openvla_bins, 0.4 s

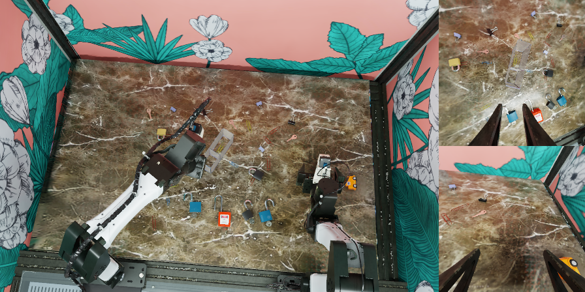R 328 74 1199, 19 -64 75, 98 12 -14, 97. L -68 44 1098, 27 -7 96, 94 25 -25, 31. Camera 1226, 0 -30 -95

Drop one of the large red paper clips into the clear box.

128 128 128 128 128 128 255 72 203 143 107 123 88 84
